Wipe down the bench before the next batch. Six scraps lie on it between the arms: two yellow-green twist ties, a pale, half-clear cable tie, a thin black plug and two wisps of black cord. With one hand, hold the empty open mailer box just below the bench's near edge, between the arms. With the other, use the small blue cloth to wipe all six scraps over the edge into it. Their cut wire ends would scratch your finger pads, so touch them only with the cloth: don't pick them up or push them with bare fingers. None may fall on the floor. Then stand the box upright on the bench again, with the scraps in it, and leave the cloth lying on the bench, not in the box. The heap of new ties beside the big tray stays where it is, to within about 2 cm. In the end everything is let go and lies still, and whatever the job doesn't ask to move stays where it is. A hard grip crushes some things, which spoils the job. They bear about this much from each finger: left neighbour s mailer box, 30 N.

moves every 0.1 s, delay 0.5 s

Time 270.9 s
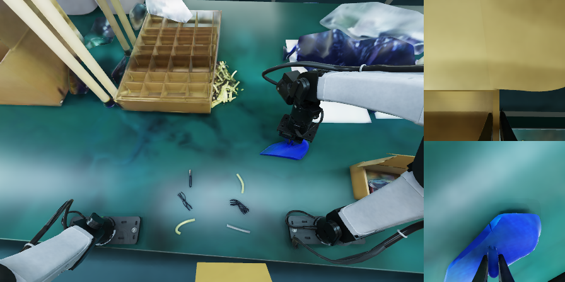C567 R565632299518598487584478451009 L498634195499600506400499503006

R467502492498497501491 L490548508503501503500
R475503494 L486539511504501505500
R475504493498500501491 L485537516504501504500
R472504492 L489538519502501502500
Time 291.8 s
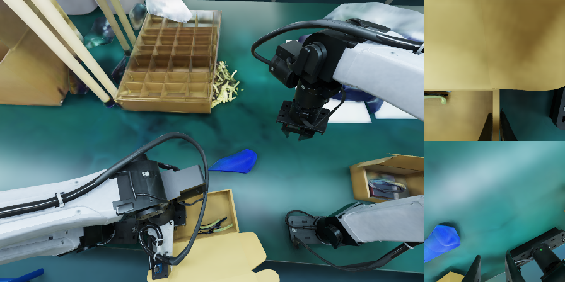C567 R555604292518598490589479459024 L480625238502591459401495484006

R501501498 L506503501495501495500
L504504500495501496500
L503506498495501497500
L503507498496500497500
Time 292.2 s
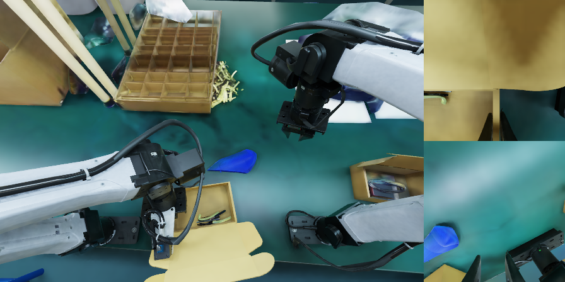C567 R555604292519598490589479460024 L480628243502590456401495485006

L501508498496500498500
L499506497496499499500
L497505496496499500500
L496504496497499500500
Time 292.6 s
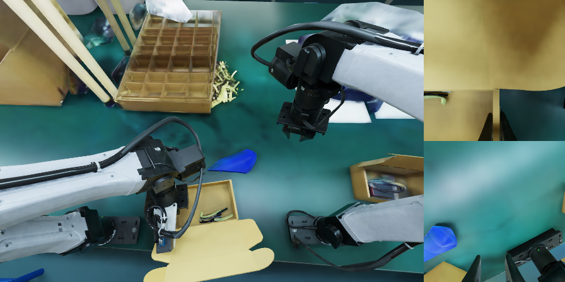C567 R556604291520597489589478460024 L481630245504589454401497486006

L496504496497499500500
L496504495496499500500
L495504495496499501500
L495503495497499501500
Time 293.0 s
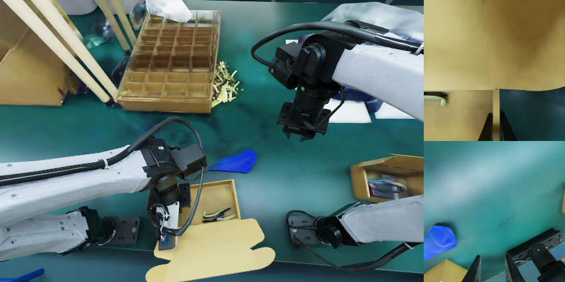C567 R556604291520597489589478460024 L483631245506589454401499487006

L496503496497499501500
L496503496
L495503496
L495503496
L496503496
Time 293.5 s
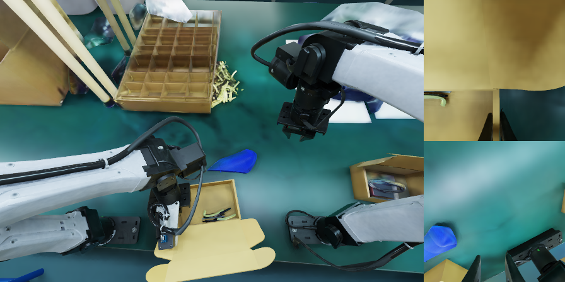C567 R556604291520597489589478460024 L483631245507588453401501487006

L496503496
L496503496
L496503496499500502520
L496503496499500502520
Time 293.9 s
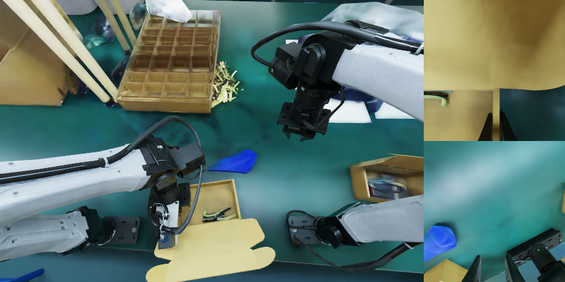C567 R556604291520597489589478460024 L483631245508588452401501486006

L498501498499500501511
L501498500
L502498500
L502498500
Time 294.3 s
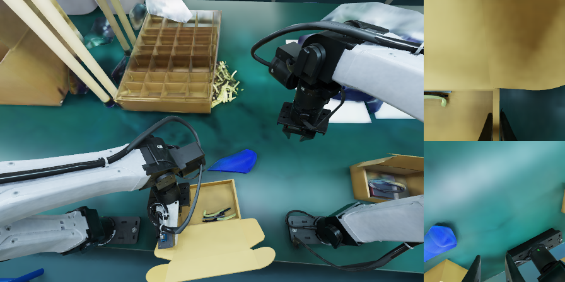C567 R556604291520597489589478460024 L483631245508588452401501486010

L501488506
L500478513
L504466519502499497500
L508458522504500494500
L508445520505498494500
L508436519505496494500
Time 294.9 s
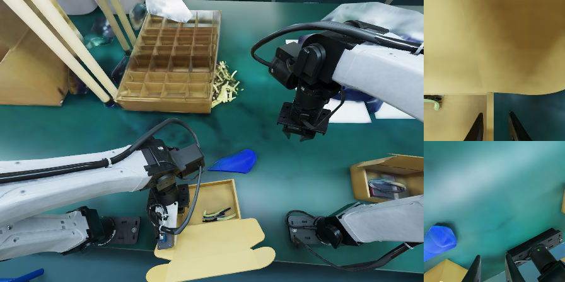C567 R556604291520597489589478460024 L481632244505587451401498486025

L508454516506497493500
L508476513506499493500
L503490507504500496500
L502492506503500497500
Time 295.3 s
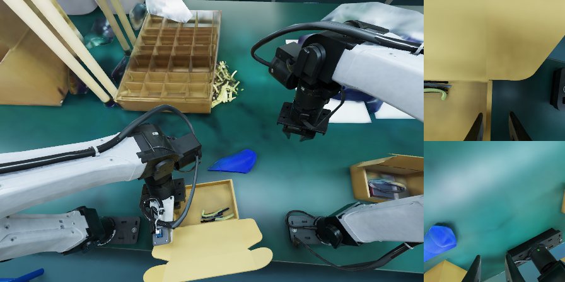C567 R556604291520597489589478460024 L480622247503585448402493482025

L502493506503500497500
L503493506503500497500
L503493505503501497500
L502495504502501498500
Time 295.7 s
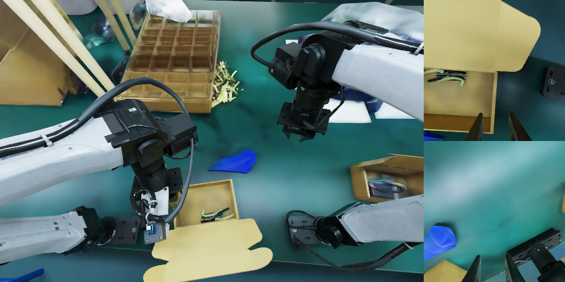C567 R556604291520597489589478460024 L481610250508586450402497479025

L500498503
hold
hold
hold
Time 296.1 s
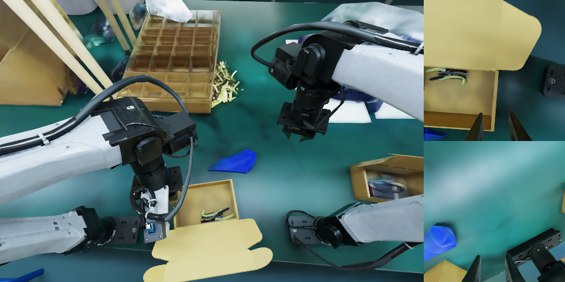C567 R556604291520597489589478460024 L481609250509587451402498478025

hold
hold
hold
hold
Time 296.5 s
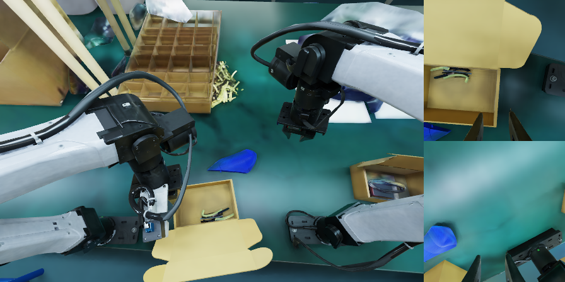C567 R556604291520597489589478460024 L482609251510587452402500479025

hold
hold
hold
hold
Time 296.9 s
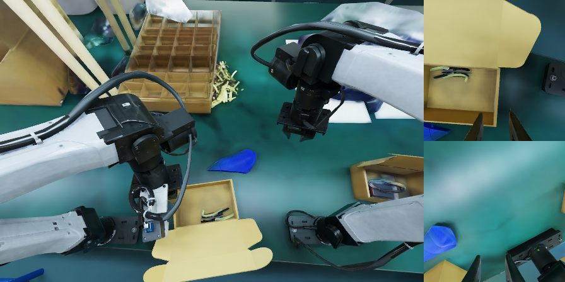C567 R556604291520597489589478460024 L481609251510587452402500479025

hold
hold
hold
hold
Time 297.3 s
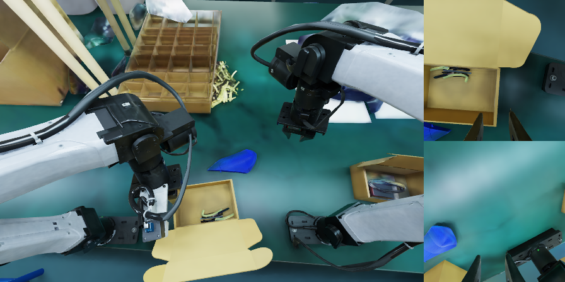C567 R556604291520597489589478460024 L481609251510587452402500479025

done
